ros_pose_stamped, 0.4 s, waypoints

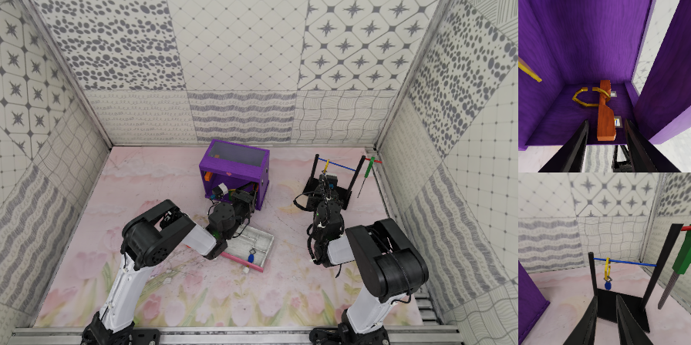R 414 -275 163, 98 -20 -7, -20 -98 -1, 25. L 435 -46 117, 88 -48 1, -1 -1 100, 49. Camera -117 -56 884, 63 -1 -78, -1 -100 1
right_pose: {position: {x: 0.4141, y: -0.2746, z: 0.1628}, orientation: {x: 0.727, y: -0.079, z: 0.679, w: 0.065}}
right_gripper: {position: 0.0248}
left_pose: {position: {x: 0.4352, y: -0.0464, z: 0.1168}, orientation: {x: 0.608, y: 0.357, z: 0.364, w: 0.608}}
left_gripper: {position: 0.0492}

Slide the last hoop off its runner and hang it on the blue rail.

right_pose: {position: {x: 0.4115, y: -0.2765, z: 0.1603}, orientation: {x: 0.731, y: -0.082, z: 0.674, w: 0.071}}
right_gripper: {position: 0.0256}
left_pose: {position: {x: 0.4352, y: -0.0466, z: 0.1169}, orientation: {x: 0.609, y: 0.357, z: 0.364, w: 0.608}}
left_gripper: {position: 0.0504}
